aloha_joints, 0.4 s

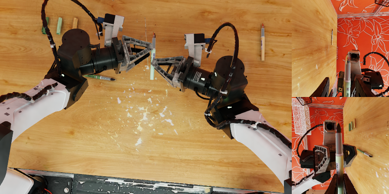R joints 25 100 46 40 -44 77, 356 -11 158, 34 92 -17, -2 -18 -98, 10. L joints -22 107 52 40 46 -76, 393 18 151, 36 -92 -18, 2 -18 98, 44. Camera 157 -4 754, 18 2 -98, 9 -100 0
[-0.387, 1.862, 0.907, 0.694, 0.800, -1.333, 0.48, 0.429, 1.741, 0.800, 0.693, -0.769, 1.348, 0.11]

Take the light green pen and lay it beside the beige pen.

[-0.307, 1.607, 0.848, 0.216, 0.691, -1.303, 0.49, 0.159, 1.739, 0.991, 0.087, -0.914, 0.882, 0.00]
